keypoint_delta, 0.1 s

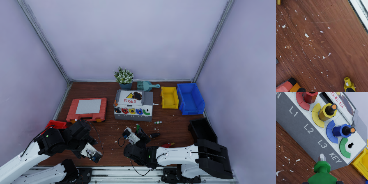R -2 741 321, -10 33 94, 68 -66 31, 30. L -240 700 218, 30 93 19, -54 33 -78, 43. Camera 877, -1 77 64, 100 1 0

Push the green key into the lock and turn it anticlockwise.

R506488522516511496508537488 L501507504491502502491499512
